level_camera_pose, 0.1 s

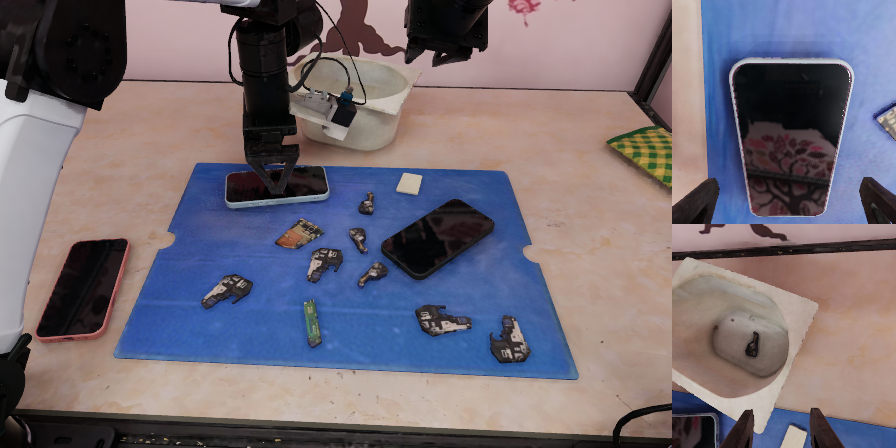R 124 276 653, -20 80 56, 98 20 5, 35. L -88 392 555, -1 100 -1, 15 -1 -99, 92. Camera 445, 0 68 74, 100 0 0
R531569413480580556598520505035 L478598389499600499515499401092

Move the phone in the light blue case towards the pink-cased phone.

L478604388499600500514500401092
